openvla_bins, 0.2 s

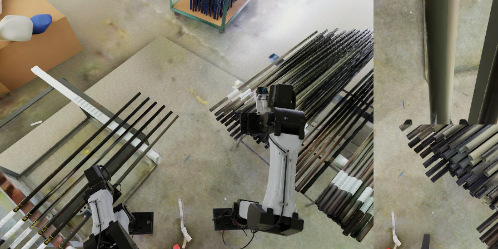R 246 -3 758, 0 2 100, 100 -4 0, 95. L -342 303 948, -20 31 93, -77 -64 5, 40. Camera 978, -1 -50 -86

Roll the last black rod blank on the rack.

128 128 128 128 128 128 255 132 138 136 123 131 129 114
